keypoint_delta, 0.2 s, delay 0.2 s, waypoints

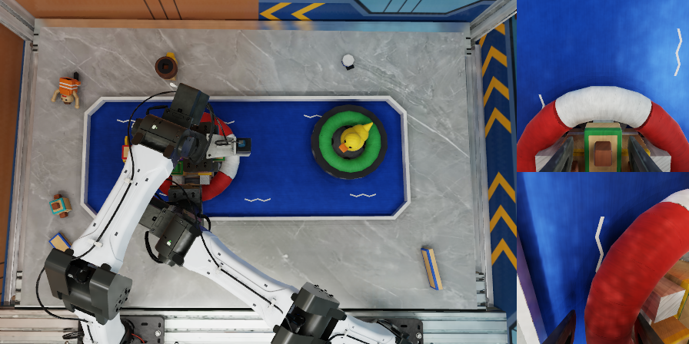R -155 823 20, -7 92 38, -2 -38 92, 52. L -92 787 119, 33 94 1, 0 1 -100, 52. Camera 860, 1 100 10, 100 -1 0

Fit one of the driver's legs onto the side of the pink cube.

R513464488519499507520496505 L482466502493497483492506491
